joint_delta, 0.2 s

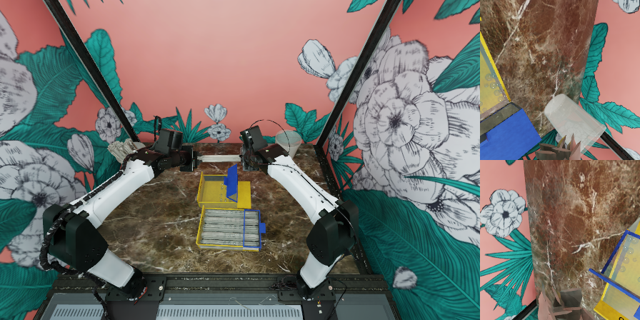R joints 29 101 96 -43 6 111, 429 -86 233, 63 23 -74, -76 -2 -65, 13. L joints -21 97 85 -31 13 -107, 432 99 225, 58 -46 -67, 76 1 65, 13. Camera -52 -61 799, 64 -1 -77, 0 -100 1

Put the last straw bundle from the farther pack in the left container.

R501499499504505501499 L500501501499500500497
